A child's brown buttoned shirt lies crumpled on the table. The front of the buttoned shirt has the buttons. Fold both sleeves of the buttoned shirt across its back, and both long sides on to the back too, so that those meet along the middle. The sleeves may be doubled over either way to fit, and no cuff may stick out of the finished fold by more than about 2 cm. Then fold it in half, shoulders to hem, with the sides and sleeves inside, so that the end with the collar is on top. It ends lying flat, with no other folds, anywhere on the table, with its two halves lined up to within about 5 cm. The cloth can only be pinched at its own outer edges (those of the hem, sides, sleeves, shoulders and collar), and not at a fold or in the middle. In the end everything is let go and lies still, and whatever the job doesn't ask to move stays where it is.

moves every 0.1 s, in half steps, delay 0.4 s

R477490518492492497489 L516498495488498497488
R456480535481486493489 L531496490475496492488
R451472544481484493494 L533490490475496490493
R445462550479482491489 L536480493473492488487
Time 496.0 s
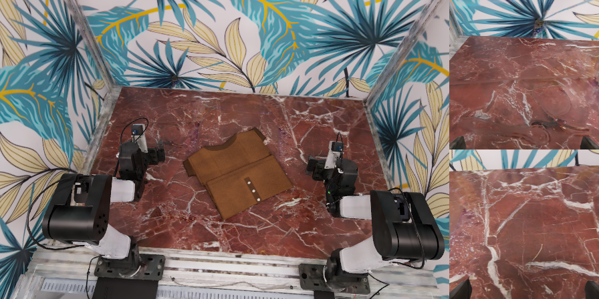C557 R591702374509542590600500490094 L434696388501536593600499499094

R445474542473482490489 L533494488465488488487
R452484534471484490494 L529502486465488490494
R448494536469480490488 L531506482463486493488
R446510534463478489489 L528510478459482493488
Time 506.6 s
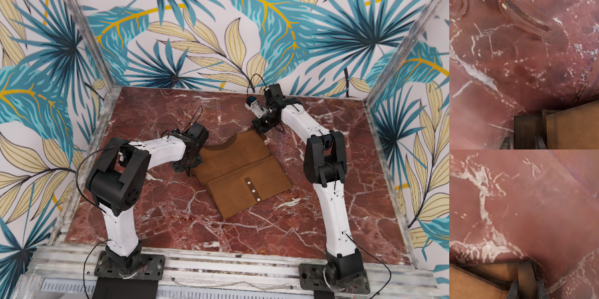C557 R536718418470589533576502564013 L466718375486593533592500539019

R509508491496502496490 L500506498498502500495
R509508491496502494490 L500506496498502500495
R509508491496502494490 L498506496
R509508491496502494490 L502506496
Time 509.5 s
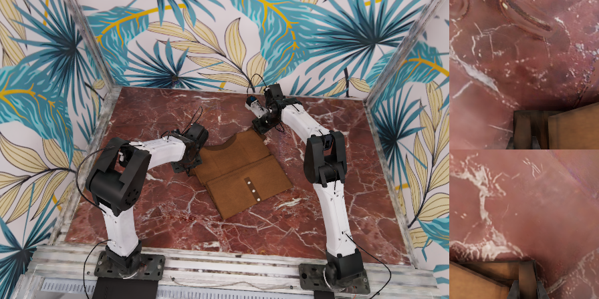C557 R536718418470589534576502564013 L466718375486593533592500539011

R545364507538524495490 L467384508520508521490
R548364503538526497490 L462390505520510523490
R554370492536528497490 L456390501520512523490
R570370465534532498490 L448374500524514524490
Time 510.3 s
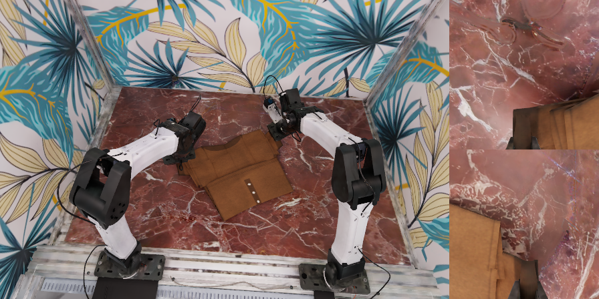C557 R552700401488588546587487548011 L459699372475591534594515530011

R571376455532534498490 L446372500528514522490
R572352445536534501490 L448354496535514515490
R568342439538530505490 L449346492541512509490
R561346431539526509490 L455346483542512505490
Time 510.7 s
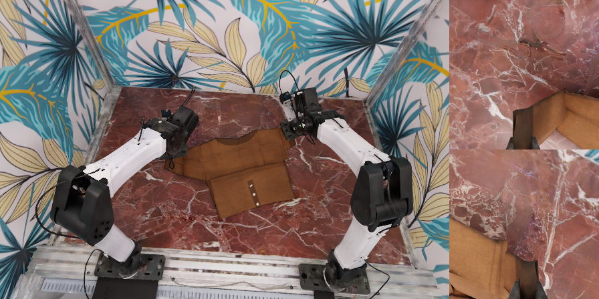C557 R561685394495582557591481535011 L454686370473586543596519523011

R557354426537524511490 L458346479542512503490
R550360422535522513490 L462346477544512501490
R548362420533520514490 L462346475544512499490
R546364418533520516490 L464346473544512497490
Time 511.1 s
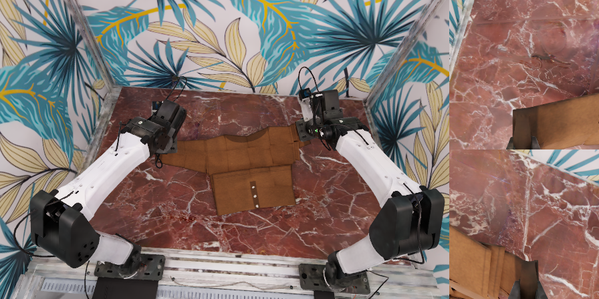C557 R570668385502574568595478521011 L448670367474580554597520516011

R546366416533520516490 L468346472544514495490
R540358413535516515490 L473348464546514493490
R534346409539514515490 L477350458545516491490
R519372436533508514490 L484384467536512493490
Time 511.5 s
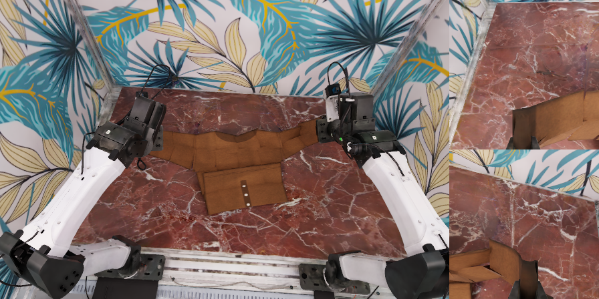C557 R577650373505563578598481509011 L443652363480571567598517512011

R511372433537506511490 L485380463538510493490
R509372427537502511490 L487374457540510493490
R508358411541502511490 L486356447545512491490
R507370427539502511490 L485374455541508491490
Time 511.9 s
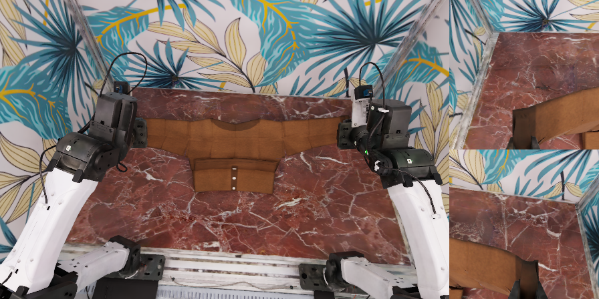C557 R583634360508553584599486499011 L440635357488561579599512507011

R506364421541502511490 L482370449545508489490
R508368417539502511490 L484370447543508489490
R507354405543502511490 L486354439547510489490
R506354393547502513490 L485350429551512486490
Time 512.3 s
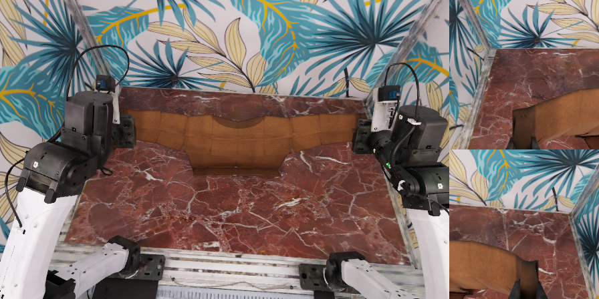C557 R584621350507543590599490497011 L439621352495552585600508501011

R506362385549500512490 L484356419553512486490
R504392383541500509490 L485386409545510491490
R498420388531500506490 L497410400540510495490
R488440393524496504490 L497430400532506498490
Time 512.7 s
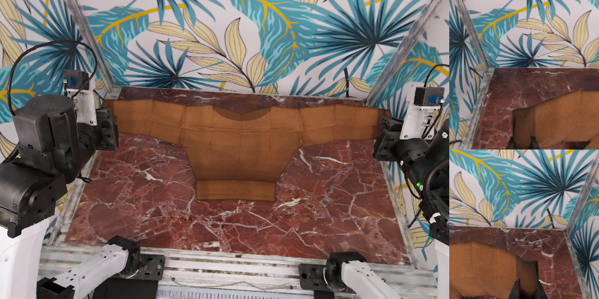C557 R585605338506529596600494495011 L437606344502539592600503496011

R488454393522496504490 L496442396530504498490
R488462389522496502490 L510448393530512500490
R490464386522498502490 L504454389530508500490
R489462382524500502490 L494456388530500500490
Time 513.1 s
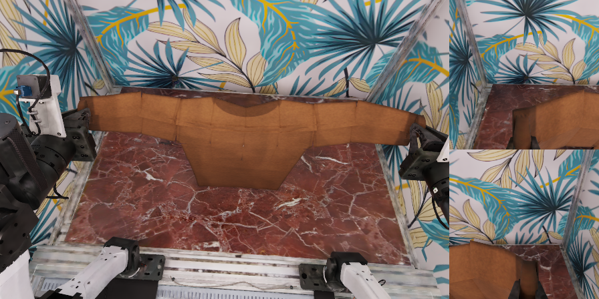C557 R587593323508515599600498493011 L434595332504526596600499496011

R492464384524500502490 L490454388530498500490
R492468390522500502490 L490458394530498500490
R494472414518500503490 L490462419526498500490
R494474424518500503490 L491466428524498500490
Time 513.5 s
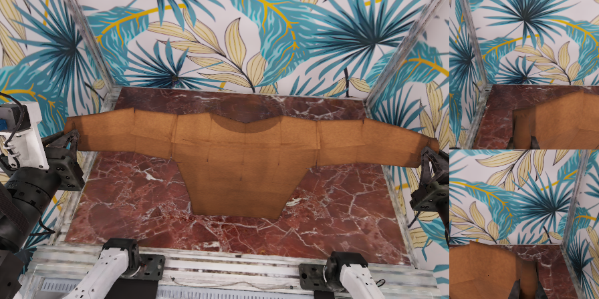C557 R585591309506511599600498494011 L434593319508521597600498493011

R495476434516500503490 L491464436524498500490
R495476434518500503490 L492462438526498500490
R495472434520500503490 L492462442526498500490
R496472438520500503490 L492462446526496500490
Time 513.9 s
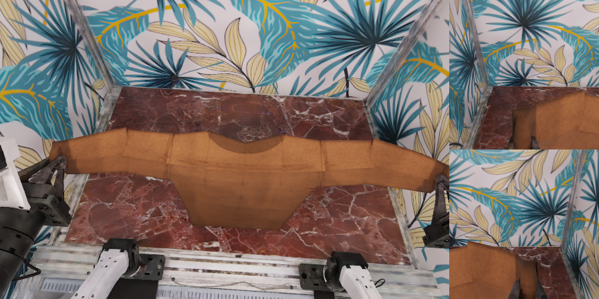C557 R584590296506506600600498494011 L434592306508517598600498492011

R496470446518500503490 L492462450526496500490
R496470450518500503490 L493462454526498500490
R497472454518500503490 L493460454526498500490
R499474456518500503490 L493458454526498500490
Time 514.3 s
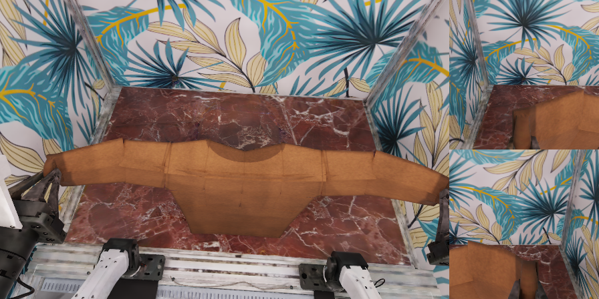C557 R584590290506505600600498495011 L433593300508516598600498492011

R499474458518500503490 L491458457526496500490
R499472458518502503490 L492462467524498500490
R499470462518502503490 L492464476522498500490
R500470466518502503490 L495464480522496500490
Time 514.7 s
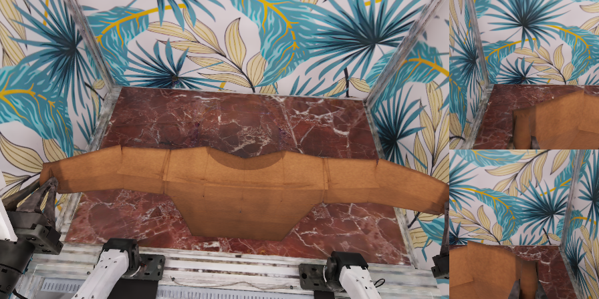C557 R583590287505504600600498495011 L433593297508515598600498492011

R500472472518500503490 L495462482524498500490
R500472474518500503490 L495460482524498500490
R500472474518502503490 L493460482524498500490
R500472476518502503490 L495458480526496500490
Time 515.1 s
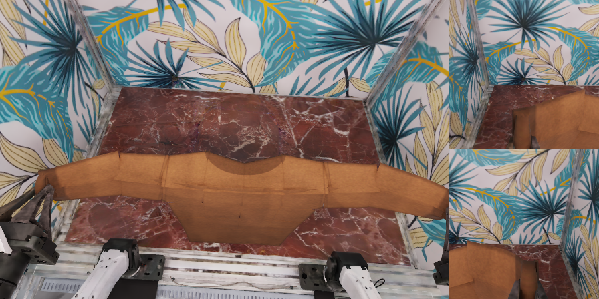C557 R583590285505504600600498495011 L433593294508515599600498492011

R499472482516500501490 L495458484524498500490
R499478490512500499490 L495464492520498501490
R502486498506500500490 L496474500512498499490
R500494502 L498484504506498500490
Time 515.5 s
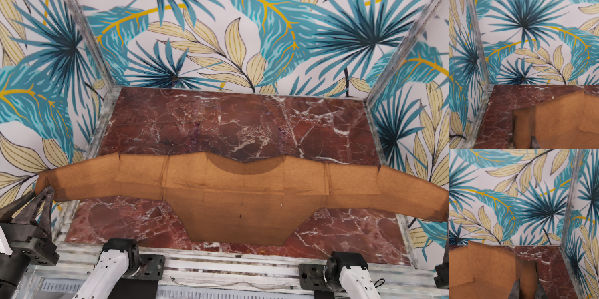C557 R583590283505502600600499495011 L433592293508514599600499492011

L498494504
L498500504
L498502504
L500504504
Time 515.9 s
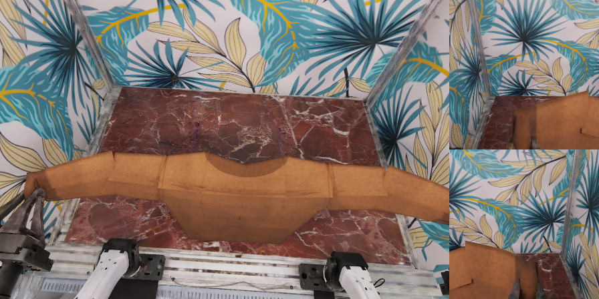C557 R583587281505496600600500495011 L433588291508504600600500492011

L500504504
L500504504
L500504504
R500502504 L500504504
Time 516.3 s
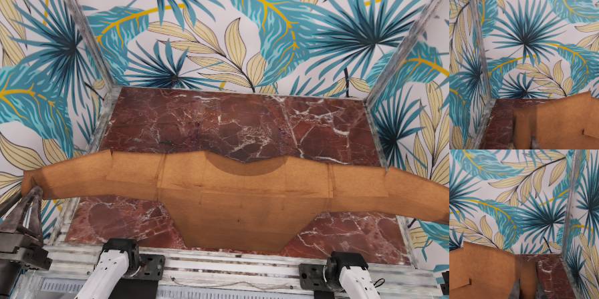C557 R583587281505496600600500495011 L432587291507503600600500493011

R500502504 L500504504
R500502504 L500504504
L500504504
R500502504 L500504502
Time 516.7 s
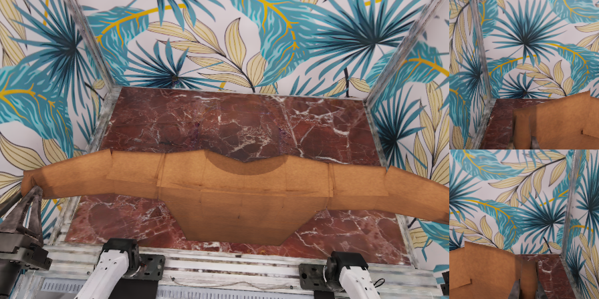C557 R583586281505495600600500495011 L432587291507503600600500493011

R500502504 L500502502
R500502504
R500502504
R500502504
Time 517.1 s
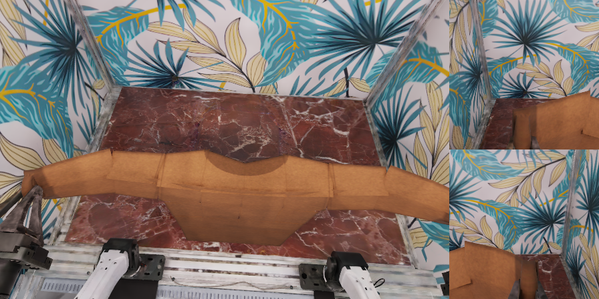C557 R583586281505495600600500495011 L432587292507503600600500493011

R500502504
R500502504
R500502504
R500502504
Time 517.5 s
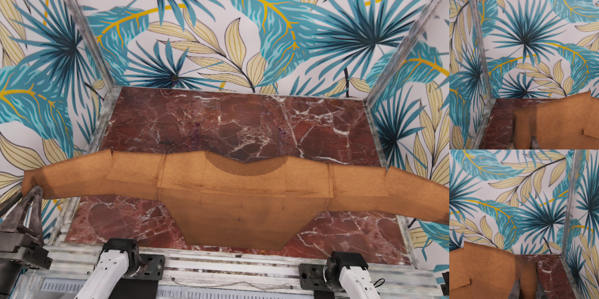C557 R583586281505495600600500495011 L432587292507503600600500493011

R500502504
R502504502
hold
hold
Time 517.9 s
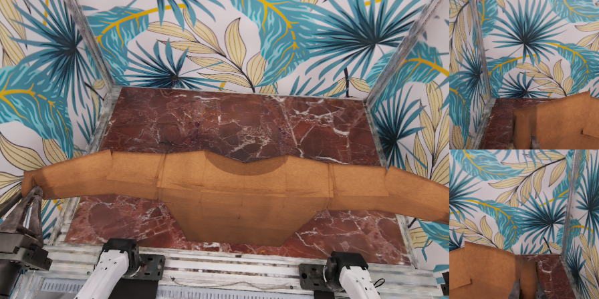C557 R583586281505495600600500495011 L432587291507503600600500493011

hold
hold
hold
hold
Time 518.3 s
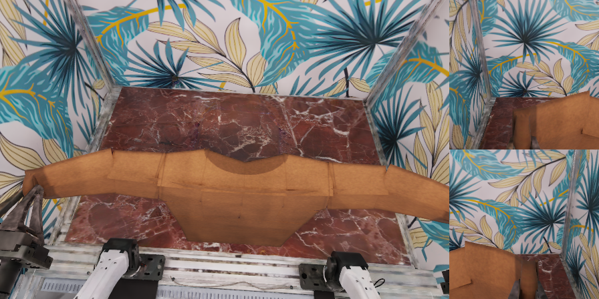C557 R583586281505496600600500495011 L432588292507504600600500493011

hold
hold
hold
hold
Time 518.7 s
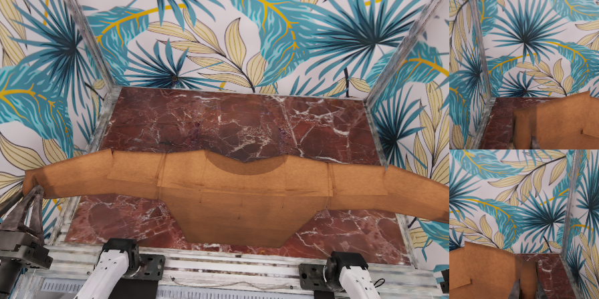C557 R583587282505496600600500495011 L432588292507504600600500493011

hold
hold
hold
R498498496
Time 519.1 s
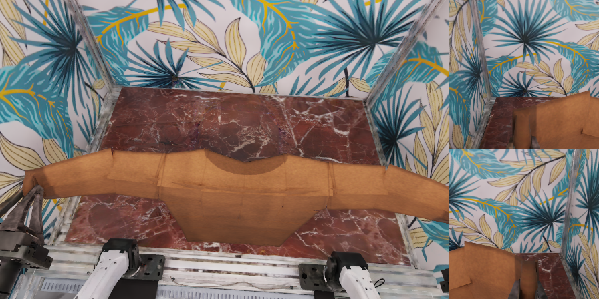C557 R583587282506497600600500494011 L432588292507504600600500493011

hold
hold
hold
R498498496
R498498496
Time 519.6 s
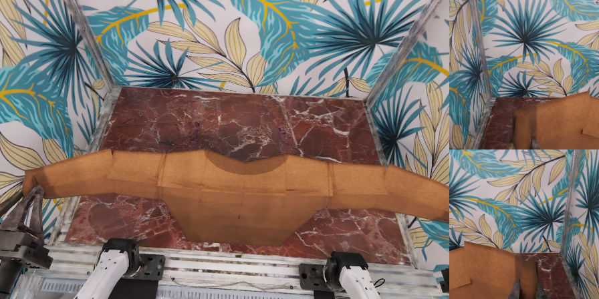C557 R583587282506497600600500494011 L432588292507504600600500493011

hold
hold
hold
hold
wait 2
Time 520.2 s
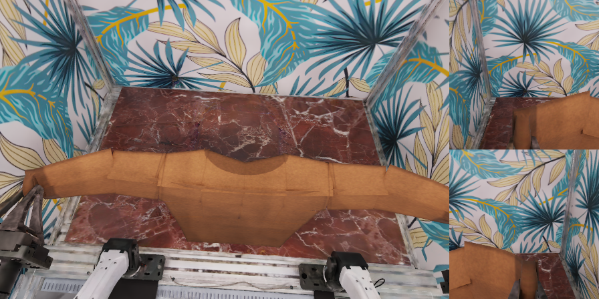C557 R583587281506497600600500494011 L432588292507504600600500493011

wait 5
R502516522492500501490 L502516526492500501490
R503530544484500501490 L504530552482500501490
R504542562476502502490 L507542574476500502490
R504530550482502501490 L506528556484500501490
R504528554482500501490 L506522558488500501490
R507534566480500501490 L507520564488500501490
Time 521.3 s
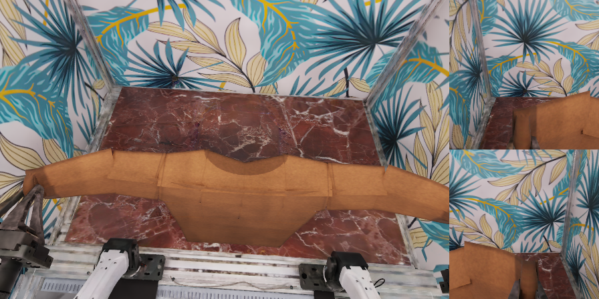C557 R583588283505499600600500495011 L432589293507507600600500493011

R508542582474500502490 L508530580482500501490
R507526568482502501490 L506518562488502501490
R507522570484502501490 L507522566488502501490
R507526574486502501490 L507526568490502501490
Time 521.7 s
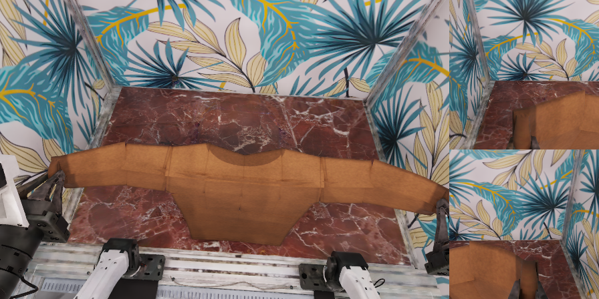C557 R584595289506510599600500494011 L433597303507521598600500493011

R508536584484502501490 L507536576488500501490
R507524570488500501490 L506522560492500501490
R507524572490500501490 L508522562492502501490
R507526576490502501490 L509526566492502501490
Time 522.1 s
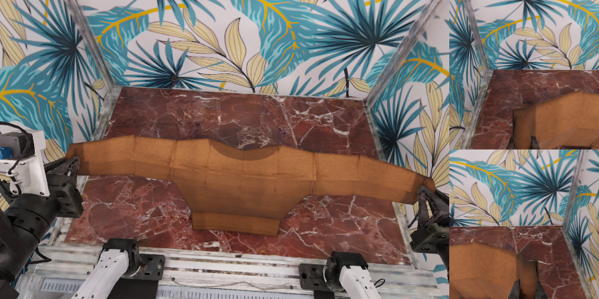C557 R584602298505523597600500494011 L434603313507532595600499493011

R510538585488504501490 L509540574490502501490
R511524567492504501490 L510526555494504500490
R509524570492504501490 L512526557496504500490
R511528571494504500490 L502526560496496500490
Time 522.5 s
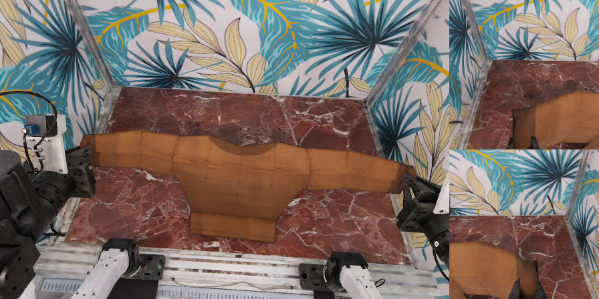C557 R584608307504532595600500496011 L434609322505540591600499494011

R514542579490506501490 L495540571492492501490
R511532565492504501490 L494528555494492498490
R503528568494498500490 L496532556496496498490
R501530572496498500490 L502532554498498498490
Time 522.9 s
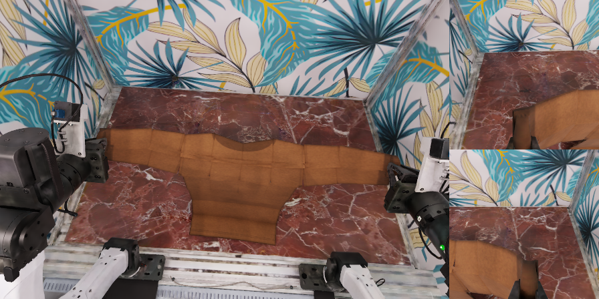C557 R585615317503540592600500496011 L437616332510548587599500489011

R504542580494498500490 L504540560496500498490
R503532566 L506528550
R505534568496500500490 L506532554496500500490
R503532570498500498490 L506534554498500500490
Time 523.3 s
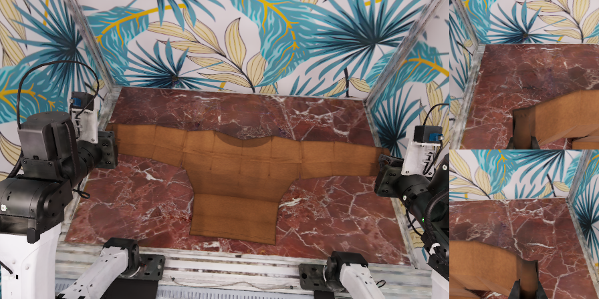C557 R587622326506547588600500493011 L436623341506554584600500493011

R506542576496500498490 L504542558496500500490
R505534564 L501532546
R507538564498502498490 L501534548498500500490
R507538566498502498490 L502536550500500500490
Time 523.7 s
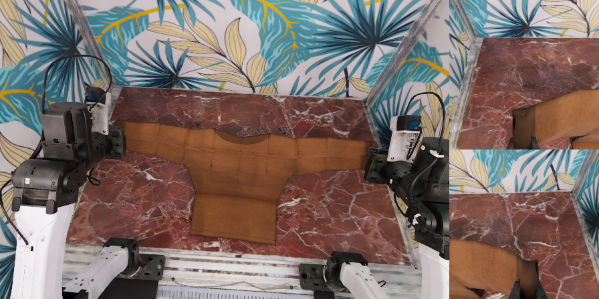C557 R587629335505552585600500493011 L436630349506559581600500493011

R507548574496502498490 L502546556498500500490
R508534558 L503534542
R508542560498502498490 L503534544500500500490
R508546562498504496490 L501536546500500500490
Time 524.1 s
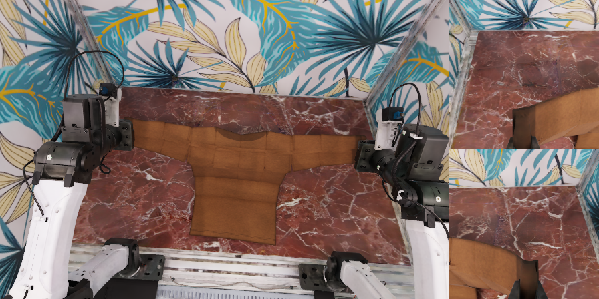C557 R588637345505557582600500494011 L437639358505564577600500493011

R509548568498504496490 L502548556498500500490
R508538556 L499540544
R508544556498504496490 L501542544498500502490
R508546556500504496490 L501540548500500502490
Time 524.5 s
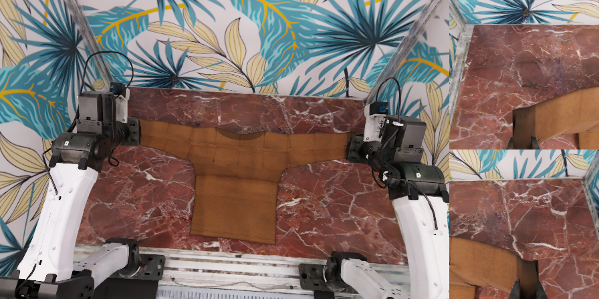C557 R588645354504562579600500494011 L438646366505567574600500493011

R509558566498502496490 L500552558498498502490
R508548550 L497544542
R506548550498502496490 L497544542498498502490
R508546552500502496490 L497542544500498502490
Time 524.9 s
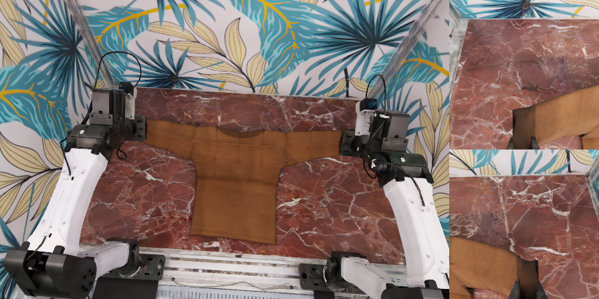C557 R589653363505564576600499494011 L438654374505570571600500493011

R509558564498504496490 L498554554498498502490
R507552546496504496490 L497546538
R505554546496502496490 L497548538496498502490
R505552548498502496490 L497544542496498504490
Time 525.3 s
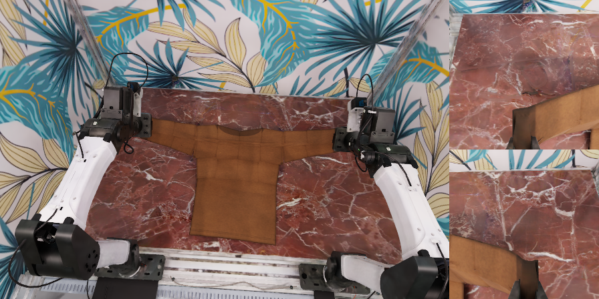C557 R589661370505567574600499494011 L439662381504572569600501494011

R506562560496502496490 L498556554496498504490
R505552546494502496490 L499542540
R505548546494502494490 L499532544498500502490
R506540552496502494490 L501526548498500502490
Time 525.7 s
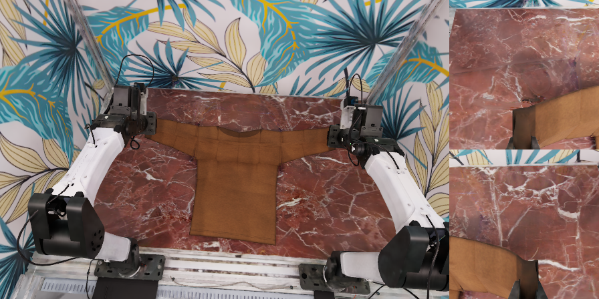C557 R590669378506569572600499493011 L439671389503575566600501494011

R507546566496502494490 L502538560494500504490
R506532552498502496490 L499530544
R505536546496502494490 L499534538494500504490
R505540548494502494490 L501534538494500504490
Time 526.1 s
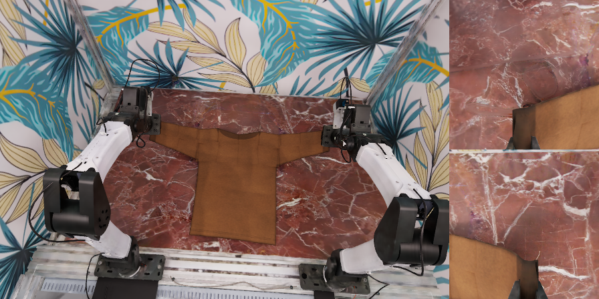C557 R591680384506574567600498493011 L439682395501578562600503495011

R506554558492502495490 L502546550492500505490
R506574550486502495490 L501564544486500505490
R505576536481502493490 L500566532482500505490
R502564530483500493490 L498554524484500505490
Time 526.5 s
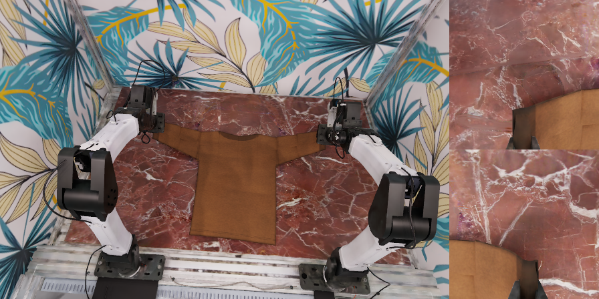C557 R591689391507577563600497493011 L440691402500582557600504495011

R502548524486500495490 L499540516486500505490
R501532512490500495490 L498524504488500505490
R502530496486500495490 L497522488486502505490
R501530484482500497490 L496520478482502503490
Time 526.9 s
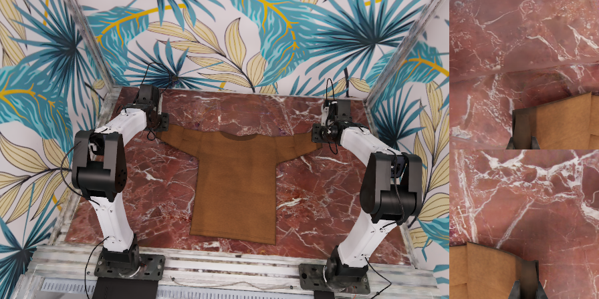C557 R592701399508582557600495492011 L440702410498586551600505495011

R499532480480500497490 L496522474480502503490
R498534476480500497490 L496522472480500503490
R498534474480500497490 L496522470480500503490
R498534476480500497490 L496520470480500503490
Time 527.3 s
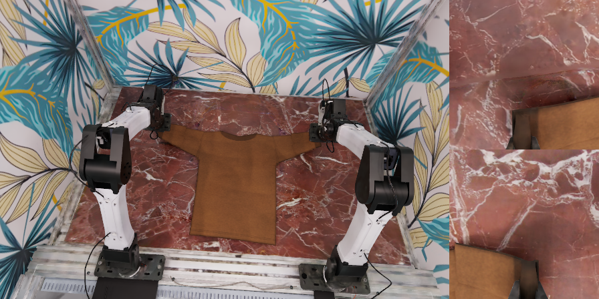C557 R592705401509584554600494493011 L440707412497588548600506495011

R498532478480500497490 L496520472482500503490
R498532478480500497490 L496520472482500503490
R498526478484500497490 L496516472484500503490
R499522480486500497490 L496510476486500503490
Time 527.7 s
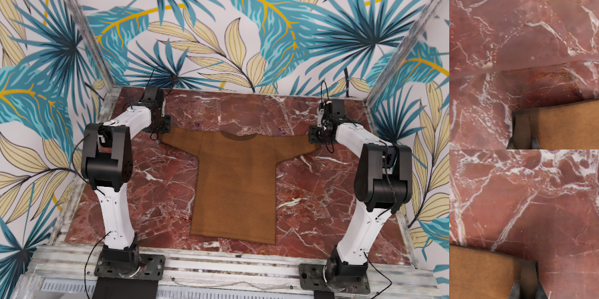C557 R592708400509586550600494493011 L440710410496590543600507495011

R499518484488500497490 L499506480488500501490
R499518484490500497490 L499504482490500501490
R499518486490500497490 L499504482490500501490
R499518486490500497490 L499504482490502501490
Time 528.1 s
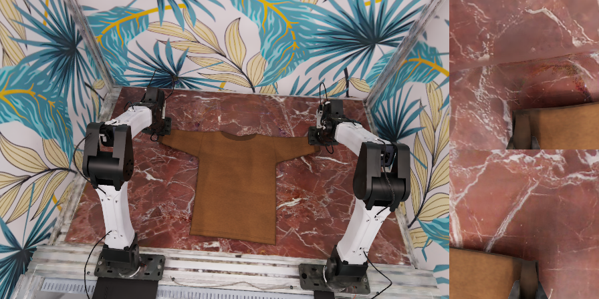C557 R592710399509588546600494493011 L440712409495592540600507494011

R497516486490500497490 L499504484490502501490
R499510490494500498490 L499502488494500500490
R500502496 L499502492
L500502496
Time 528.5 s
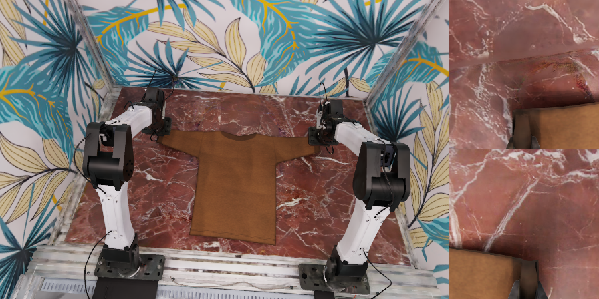C557 R592710398509589545600493493011 L440712408495592539600508494011

hold
hold
hold
hold
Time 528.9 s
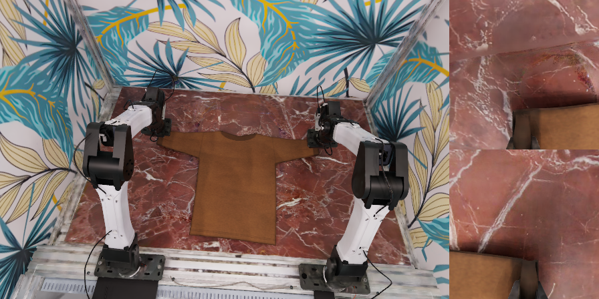C557 R592712396510590541599492493011 L440712407495593536600508494011

R477460494501500512490
R455420485502502524490
R430384479504502534490
R416356474507504542490
R400354477509502545490
R392368480505502548490
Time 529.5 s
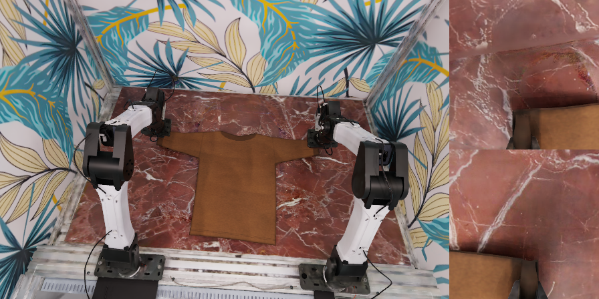C557 R591712396509591540600493493011 L439712406495593535600508494011

R384390482501502548490
R379402485497502548490
R375404487497502548490
R373404491499502548490
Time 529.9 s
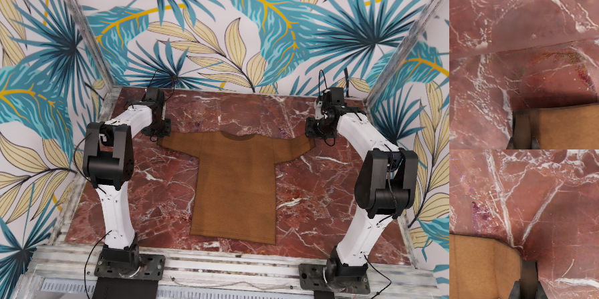C557 R580693396496589545599508493011 L439712406495593535600508494011

R381428493499504540490
R391454492496504532490
R399474495494504527490
R404486501494502523490
